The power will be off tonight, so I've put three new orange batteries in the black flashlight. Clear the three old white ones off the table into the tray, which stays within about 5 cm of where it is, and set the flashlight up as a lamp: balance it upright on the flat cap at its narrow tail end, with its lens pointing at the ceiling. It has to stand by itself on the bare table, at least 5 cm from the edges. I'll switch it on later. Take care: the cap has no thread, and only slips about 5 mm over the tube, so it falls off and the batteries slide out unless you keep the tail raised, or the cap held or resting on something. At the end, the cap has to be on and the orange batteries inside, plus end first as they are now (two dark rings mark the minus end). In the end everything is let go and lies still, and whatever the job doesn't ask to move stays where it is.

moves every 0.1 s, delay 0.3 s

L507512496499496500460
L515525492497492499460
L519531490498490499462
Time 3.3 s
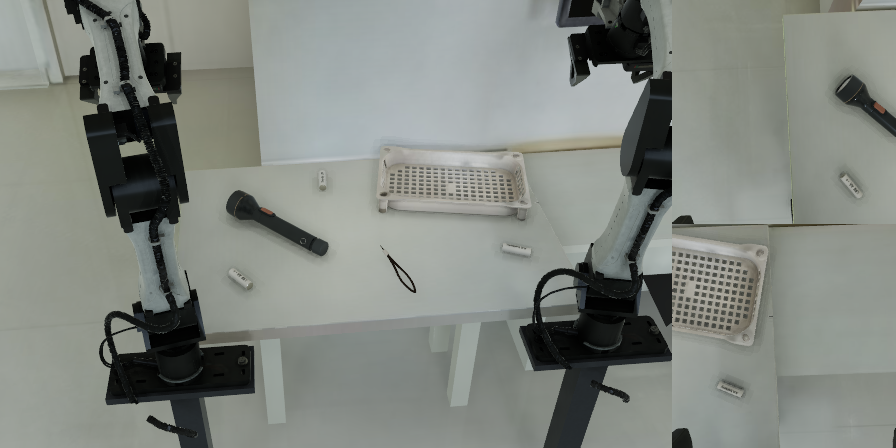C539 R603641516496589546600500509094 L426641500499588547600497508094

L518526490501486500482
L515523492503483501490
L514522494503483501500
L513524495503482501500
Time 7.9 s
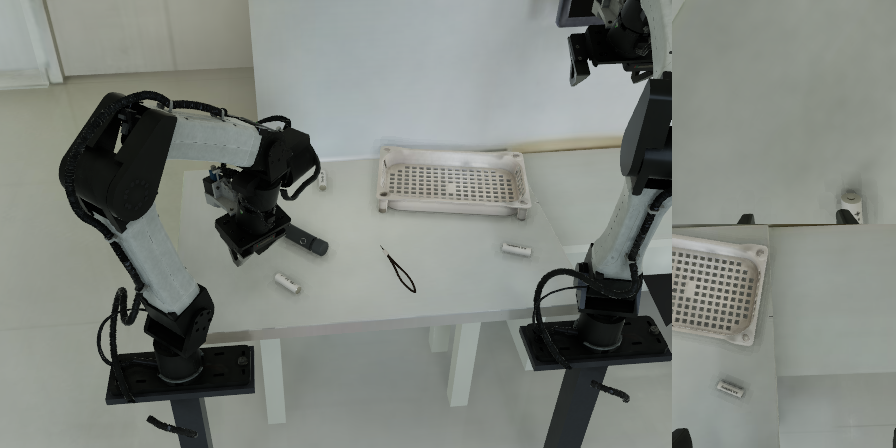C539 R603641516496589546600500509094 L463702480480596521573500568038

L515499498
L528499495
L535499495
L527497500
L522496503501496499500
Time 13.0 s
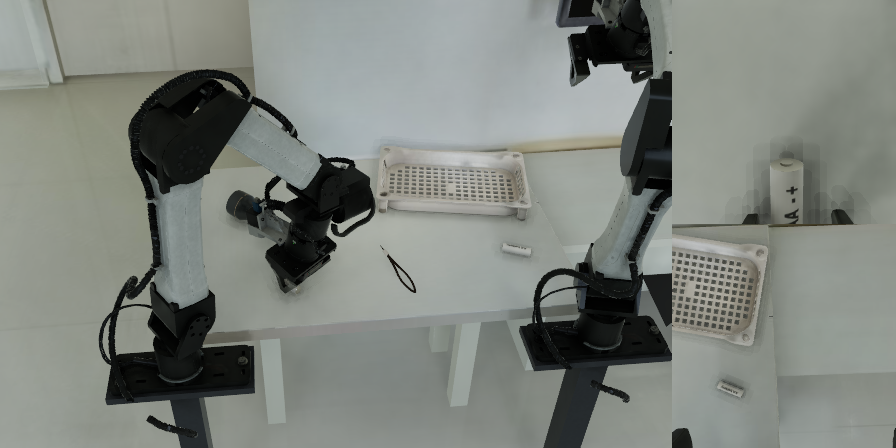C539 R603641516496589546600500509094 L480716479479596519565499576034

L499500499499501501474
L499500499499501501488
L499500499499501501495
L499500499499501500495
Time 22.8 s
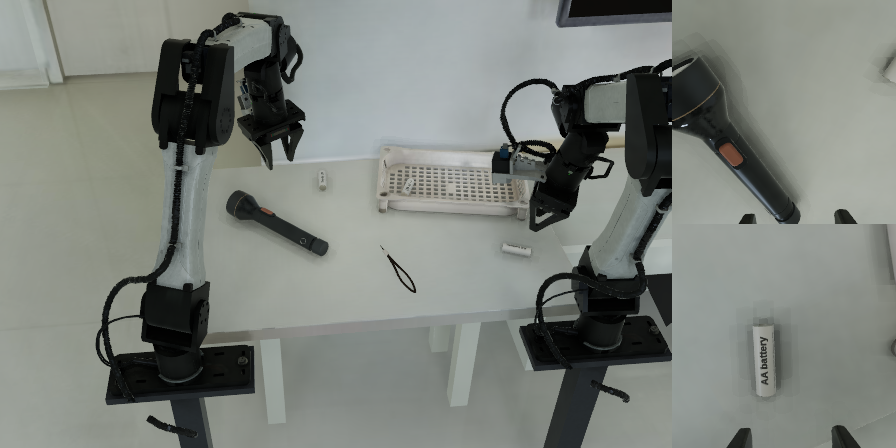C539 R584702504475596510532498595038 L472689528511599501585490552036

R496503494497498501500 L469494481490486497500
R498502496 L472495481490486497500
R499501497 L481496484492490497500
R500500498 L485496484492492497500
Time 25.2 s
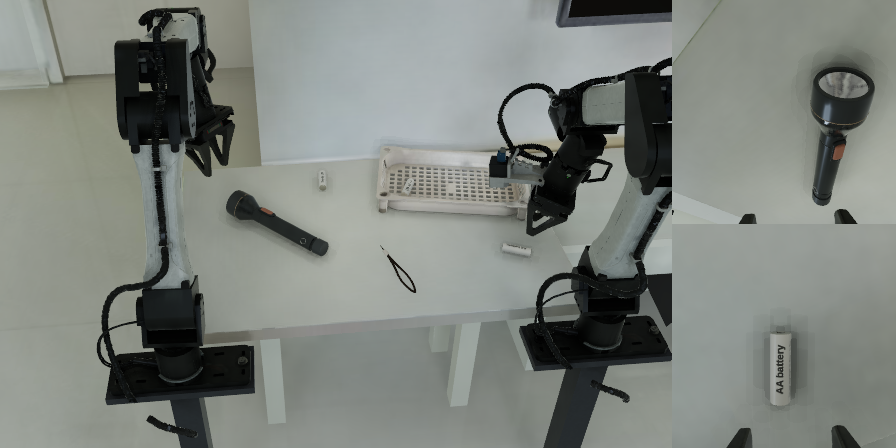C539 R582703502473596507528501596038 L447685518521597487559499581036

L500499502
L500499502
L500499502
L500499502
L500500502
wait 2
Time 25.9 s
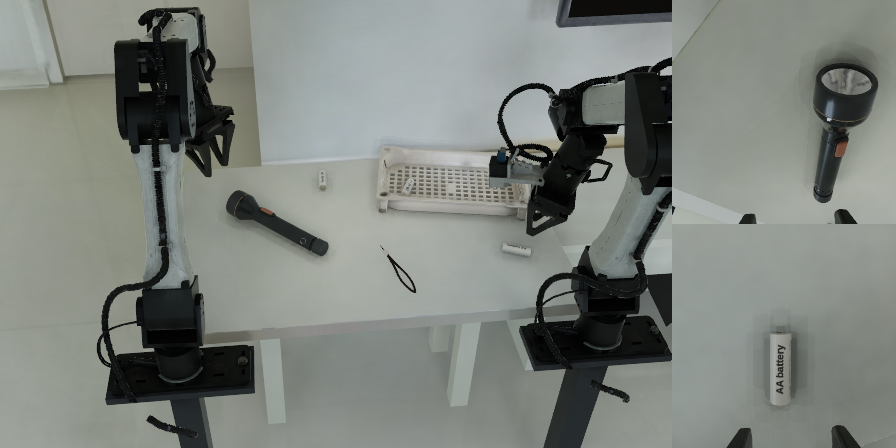C539 R582703502473596507528501596038 L447685518521597486559499581036

hold
R497511504502501500494
R494519508504502500494
R492525511505503499500
R493521514506503499500
R495517514506503499500
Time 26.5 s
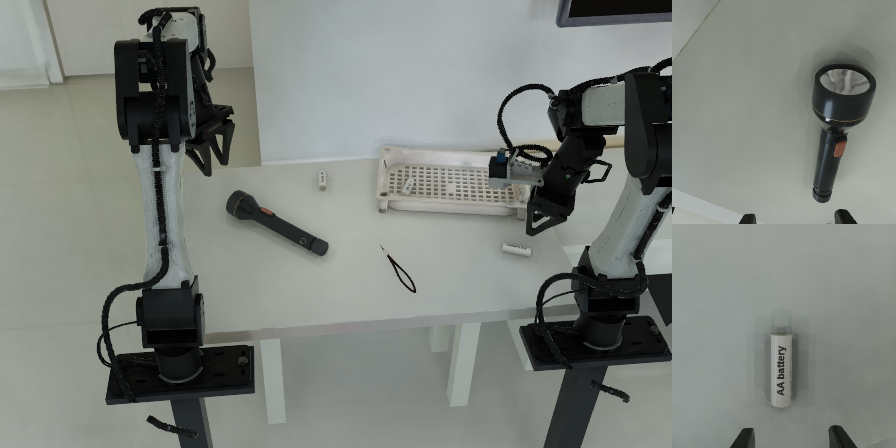C539 R581704501472596507528501596034 L447685518521597486559499581036

R497514512505502499500
R498514508503502499500
R499512506
R499509506
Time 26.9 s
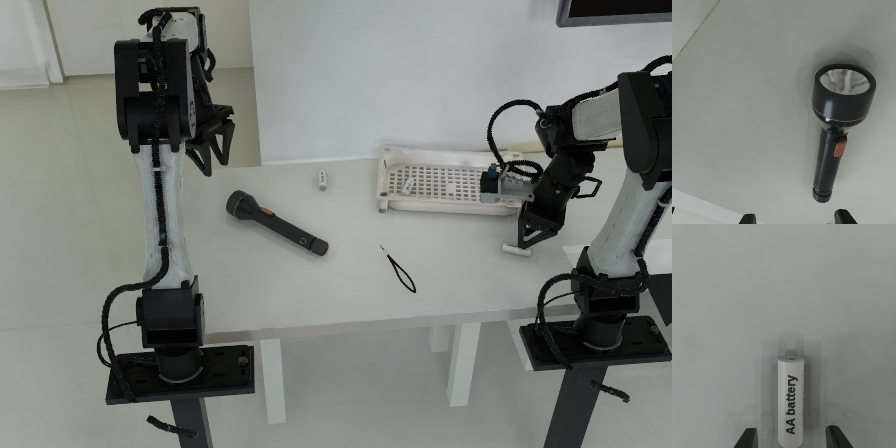C539 R579711501473596507529501596032 L447685518521597486559499581036

R498508506502501500500
R497508505501500501500
R496510503500500501500
R496509502
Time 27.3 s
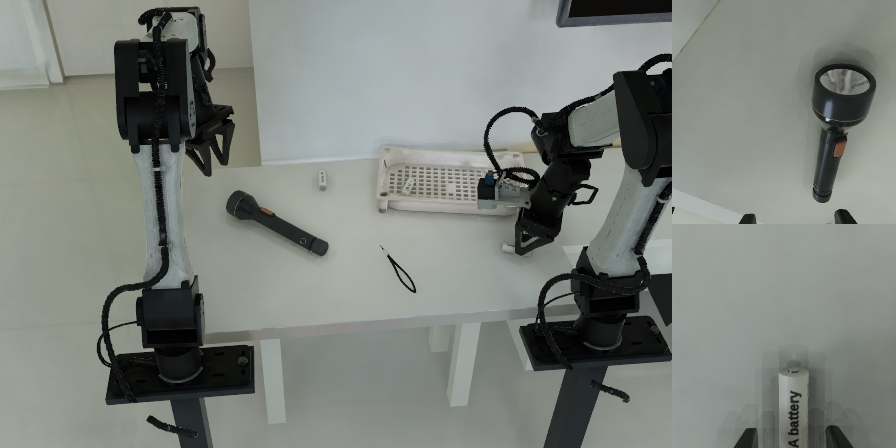C539 R578714501474596508529501596032 L447685518521597486559499581036

R496506503
R497503504
R498502505
R498502505
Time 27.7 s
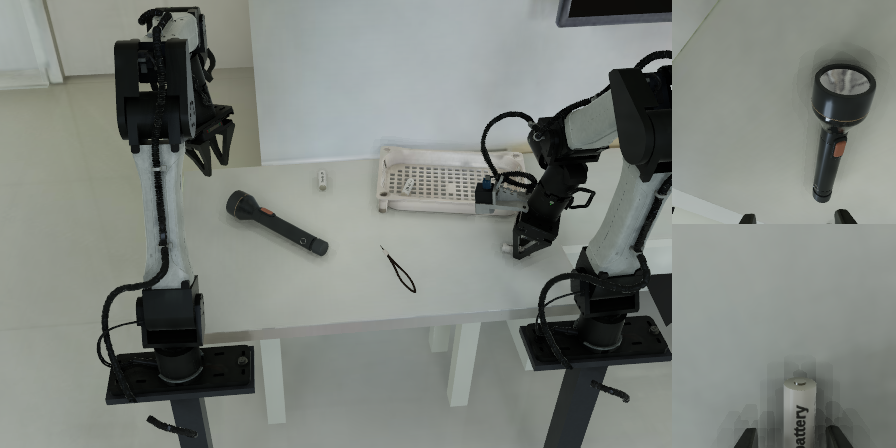C539 R578716500474596506529502596032 L447685518521597486559499581036

R498502505
R499502504
R499502502
hold
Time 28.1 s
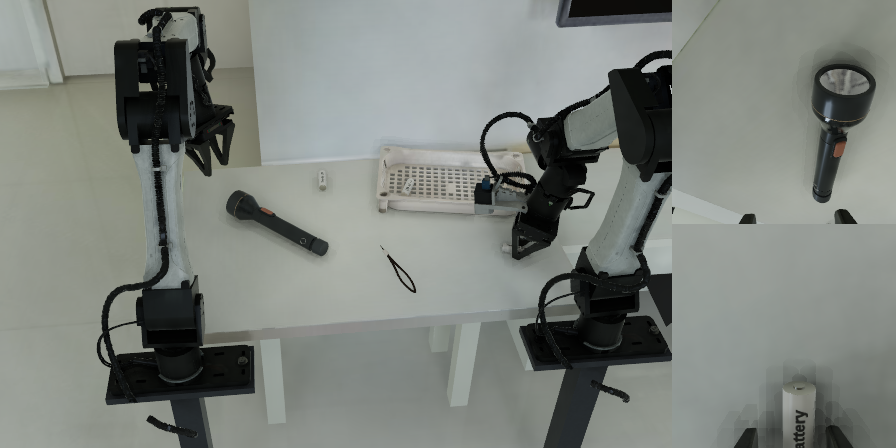C539 R577716501474596507529501596032 L447685518521597486559499581036

hold
hold
hold
hold
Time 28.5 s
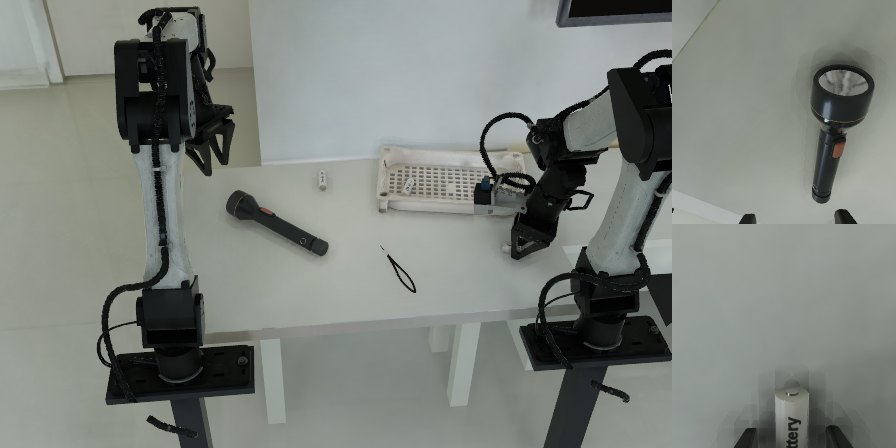C539 R577716502474596508529500596032 L447685519521597487559498581036

R499499499499500501475
R499499499499500501475
R500499500499500501489
R500499501500500501494
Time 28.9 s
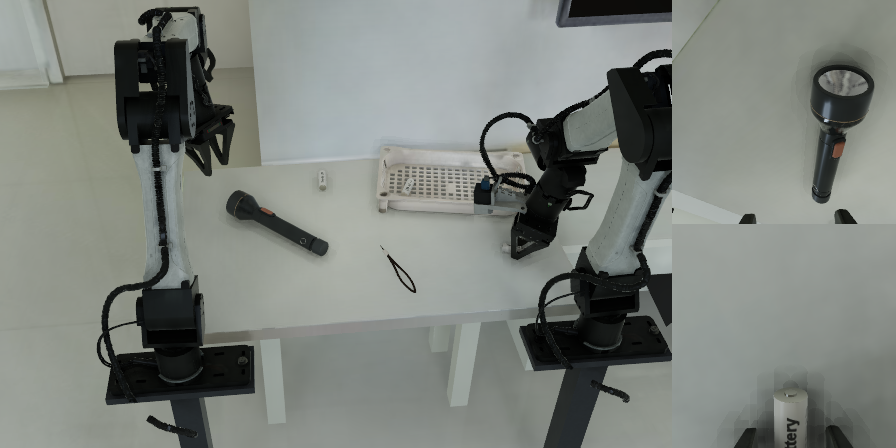C539 R577717502474596508529500596025 L447685519521597487559498581036

R500499501500500501494
R500499501500500501494
hold
hold
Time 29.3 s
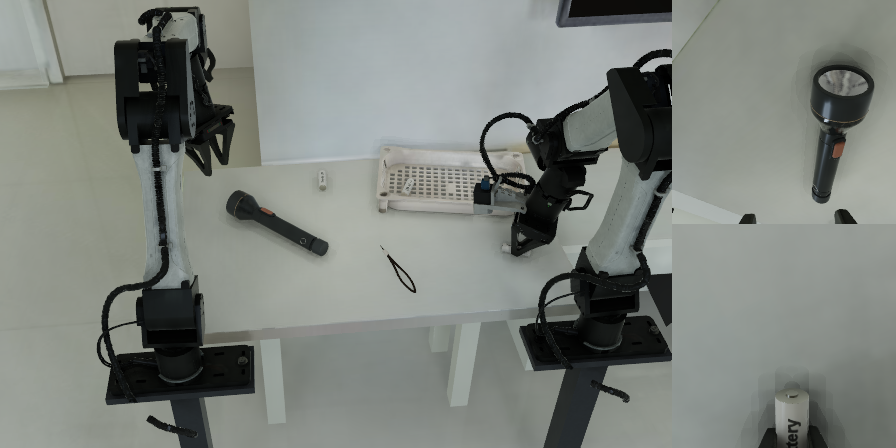C539 R577717502473596508529501596013 L447685519521597487559498581036

R500487501
R500474501
R501454507500507499490
R500437513502513499490
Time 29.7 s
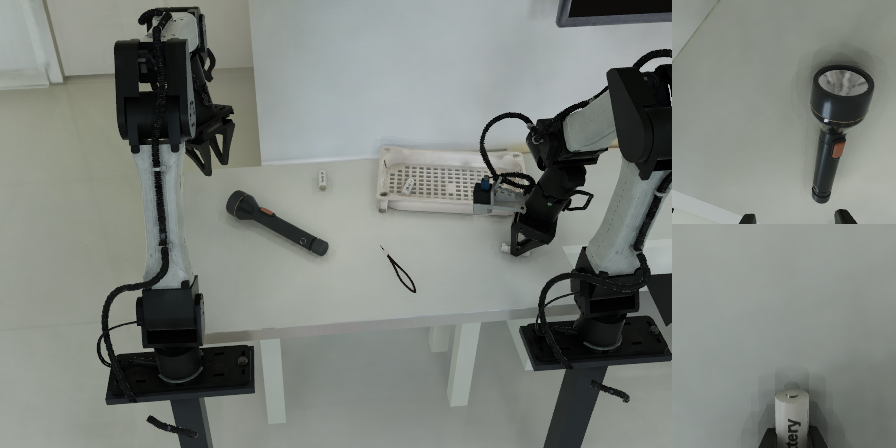C539 R577716502472596507529501596013 L447685519521597487559498581036

R501443522501517499490
R503458525499518499490
R504474525496518498490
R505488530495517497490
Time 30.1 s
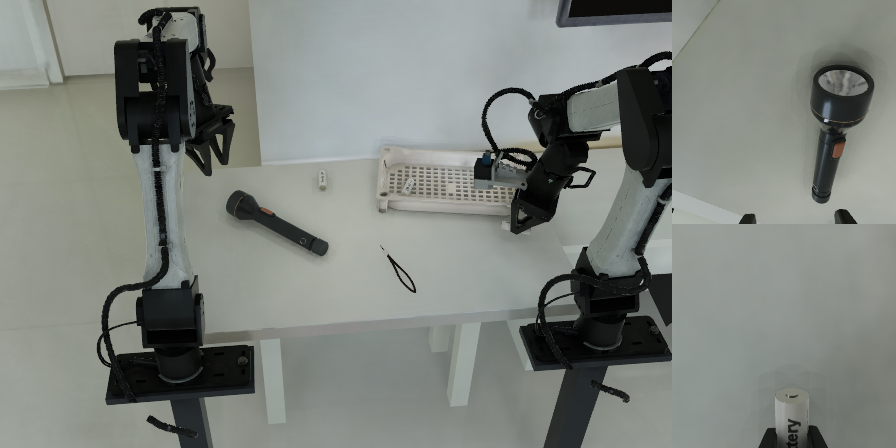C539 R576704506471595511535499594013 L447685519521597487559498581036

R505494537496517496490
R505497542498518496490
R505501544500518496490
R505505546501518496490
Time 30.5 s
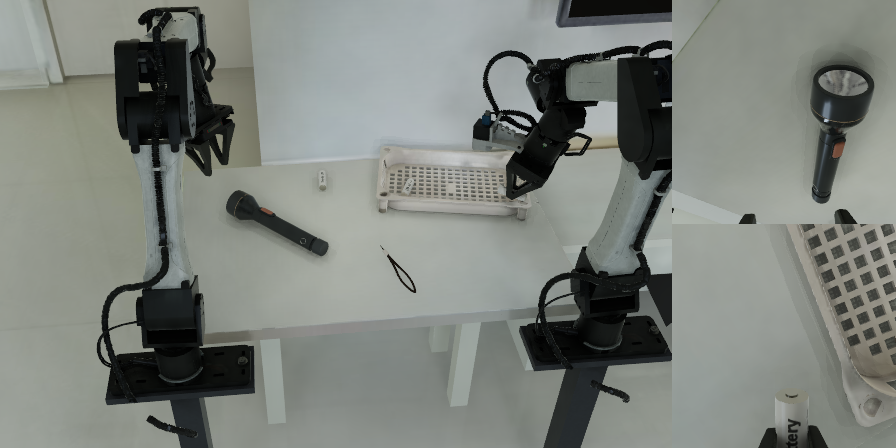C539 R574696516471595514548502588013 L447685519521597487559498581036

R505508547502518496490
R505516544504518496490
R505520538505517496490
R506521531505515497490
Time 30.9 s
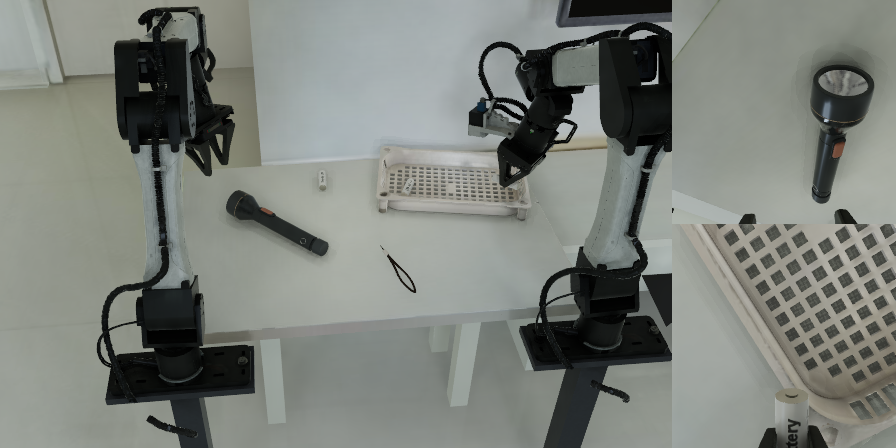C539 R574698528474596512560506579014 L447685519521597487559498581036

R506516528505512497490
R506514522506509497490
R505512518506506496490
R505512515505504496490
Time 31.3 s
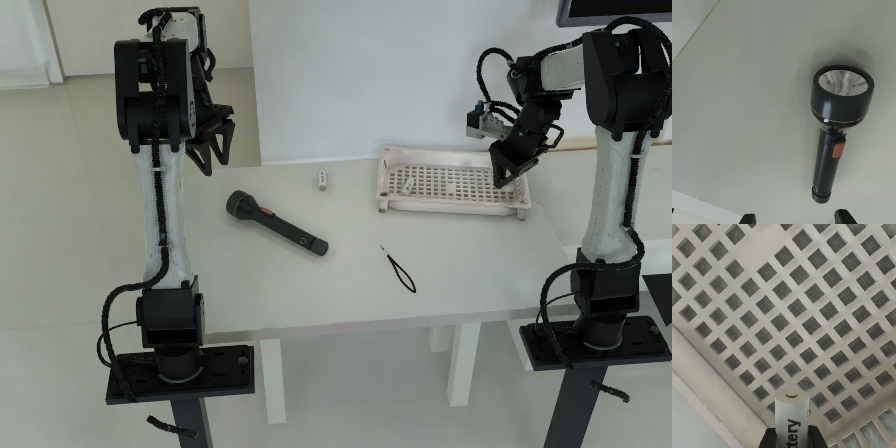C539 R574706536477596514571507570014 L447685519521597487559498581036

R506514510503504496490
R507515507502503496490
R506513505502503496490
R506512506503503496490
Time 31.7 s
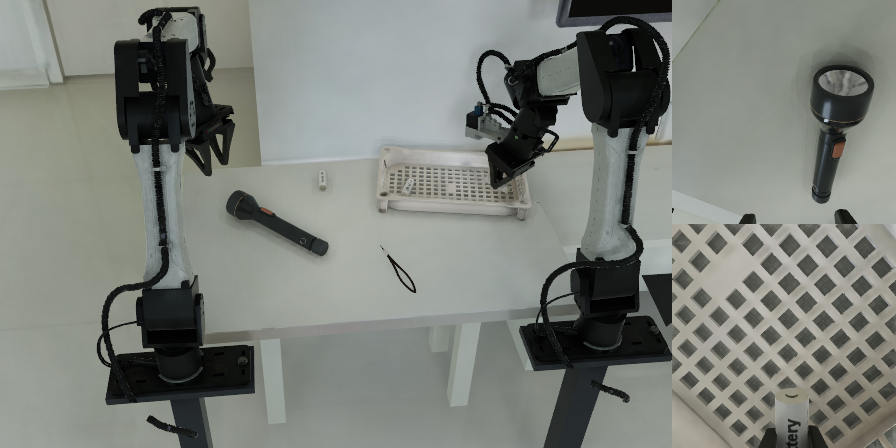C539 R574709540477596518574505567014 L447685519521597487559498581036

R506513506503502496490
R507511505502502496490
R506508505502502496490
R506505504502502496490
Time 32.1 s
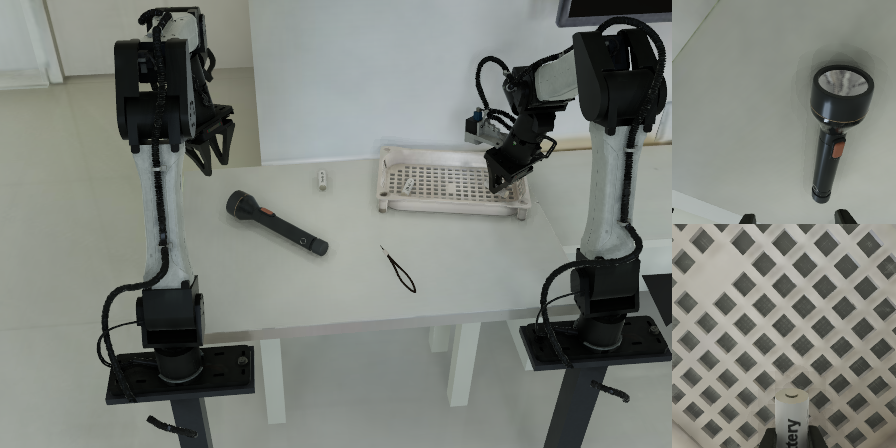C539 R574712540477596518574505567014 L447685519521597487559498581036

R506504504502502496490
R506504503502502496490
R506504503502502496490
R506504502501502497490
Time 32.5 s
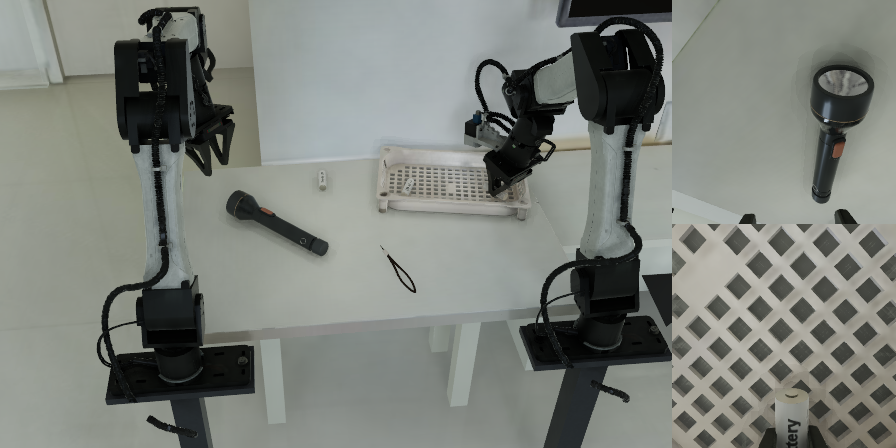C539 R574714541477596518574505567014 L447685519521597487559498581036

R504503502501502498490
R502501501
hold
hold
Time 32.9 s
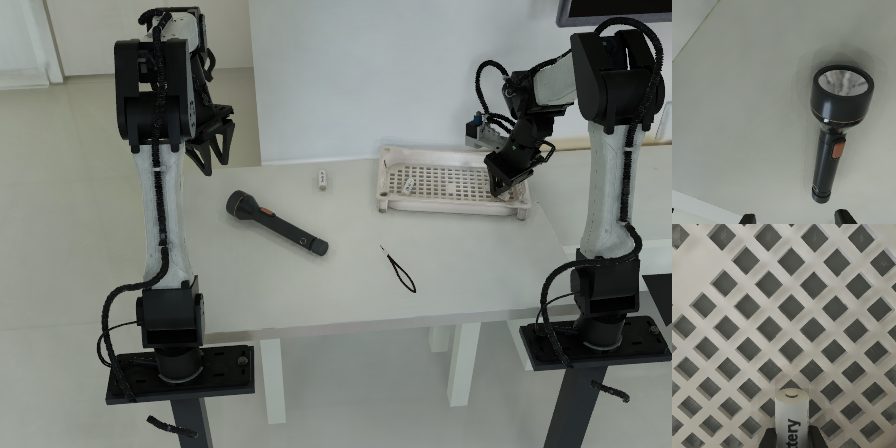C539 R575714541480596520575502566014 L447685519521597487559498581036

hold
hold
R500500500500500500524
R500500500500500500524
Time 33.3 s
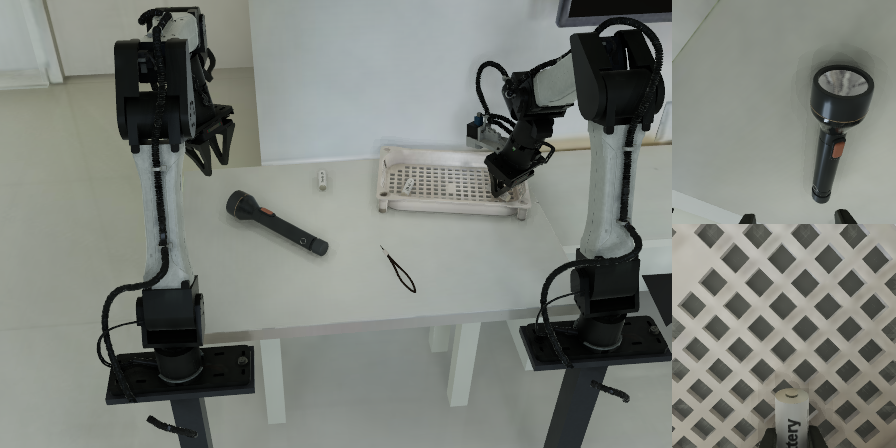C539 R575715542481596521576501565014 L447685519521597487559498581036

R500499500500500500518
hold
hold
hold
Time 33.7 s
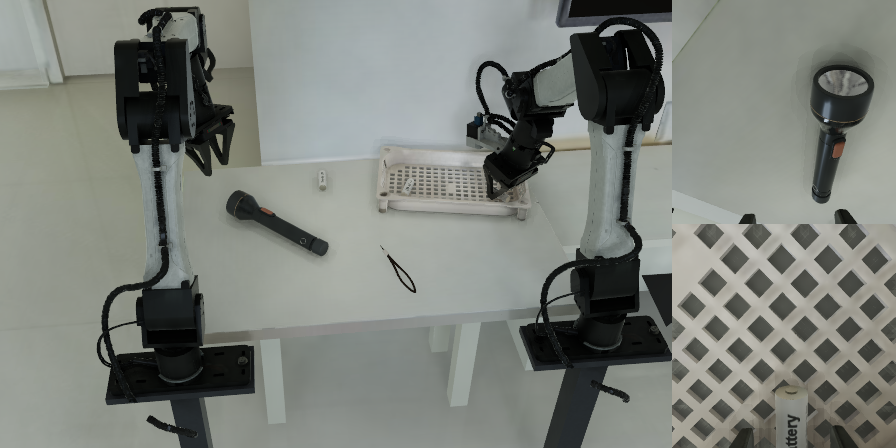C539 R575715542481596521576501565036 L447685519521597487559498581036

R500487500
R499475500
R487459501501504500500
R476443504504509501500
R462446506506511502500
R455456504506512502500
R457471503504513502500
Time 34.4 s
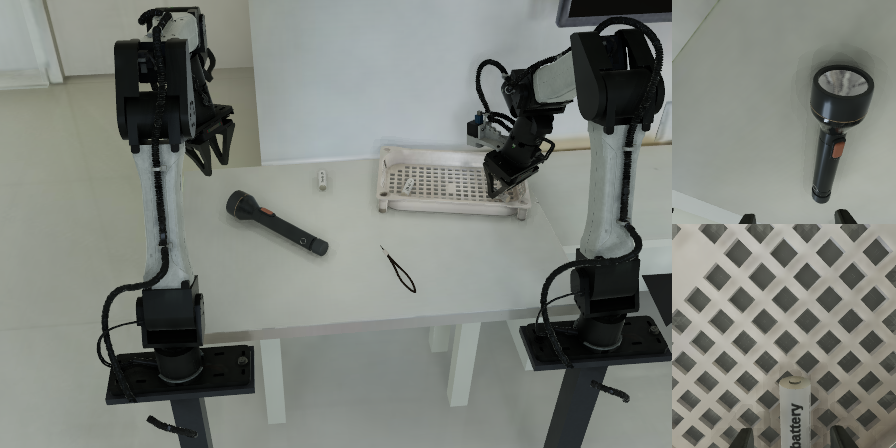C539 R575712541482597519577502563036 L447685519521597487559498581036

R459481502504514501500
R459484505504515501500
R458487508505515501500
R457491511505515501500
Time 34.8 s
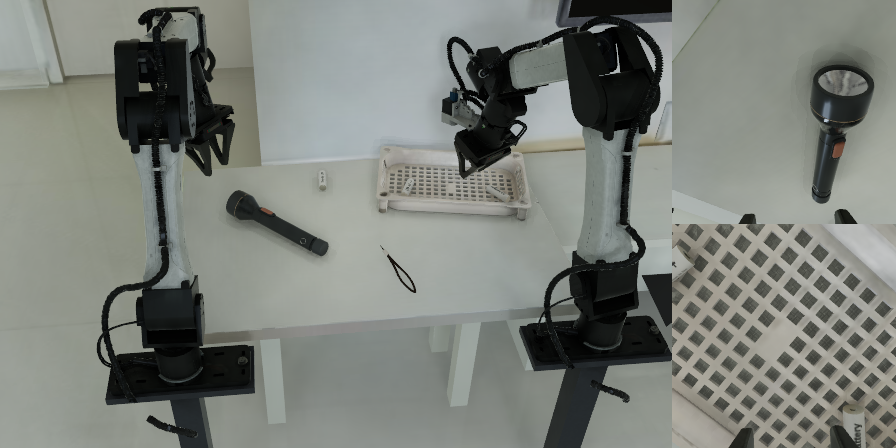C539 R560702542481595525582501557036 L447685519521597487559498581036

R457495511505515501500
R458495511505515501500
R456494512506515501500
R455492512506515502500
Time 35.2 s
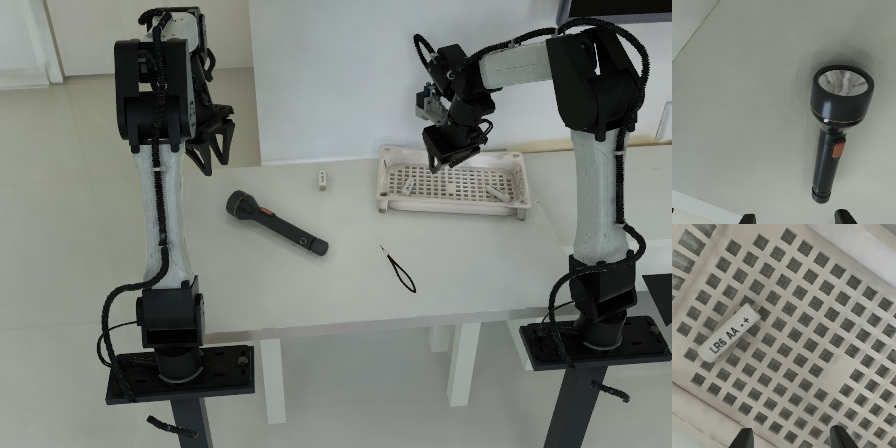C539 R546701541484594529588500548036 L447685519521597487559498581036

R456494511506514501500
R458496509505514501500
R459498507504515500500
R461498506504515500500
